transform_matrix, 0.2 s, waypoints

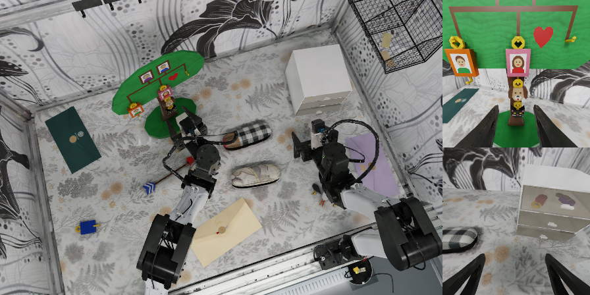R 372 -303 80, 90 -6 -43, -4 -100 6, 92. L 508 79 185, 96 27 3, 27 -96 0, 53. Camera 116 69 1112, 27 -9 -96, -31 -95 0
right matrix: 0.428 -0.035 0.903 0.372 0.039 -0.998 -0.057 -0.303 0.903 0.060 -0.426 0.080; gripper: 0.092
left matrix: -0.030 0.271 0.962 0.508 -0.008 -0.963 0.271 0.079 1.000 0.000 0.031 0.185; gripper: 0.053

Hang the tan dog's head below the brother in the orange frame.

right matrix: 0.427 -0.036 0.903 0.372 0.038 -0.998 -0.058 -0.303 0.903 0.059 -0.425 0.080
left matrix: -0.011 0.269 0.963 0.509 -0.023 -0.963 0.268 0.077 1.000 -0.019 0.016 0.181; gripper: 0.054
